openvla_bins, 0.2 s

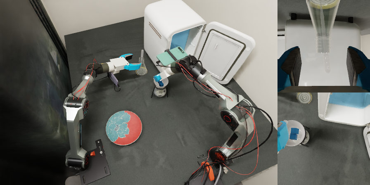R 115 -89 969, -25 13 96, 83 -48 28, 18. L -24 -209 1103, 77 -28 58, -58 -69 44, 86. Camera 962, -2 -54 -84

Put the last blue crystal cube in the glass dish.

129 134 134 128 128 128 9 128 128 128 128 128 128 138
